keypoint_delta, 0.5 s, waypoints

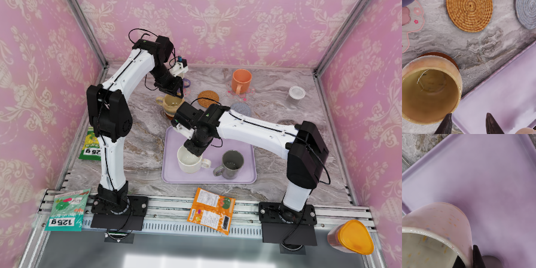R -20 710 349, -19 97 15, 59 -1 81, 8. L -97 680 571, 36 93 4, 79 -28 -54, 35. Camera 841, 0 87 49, 100 0 0

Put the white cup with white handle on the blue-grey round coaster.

R501502508504500506495501493 L500501500
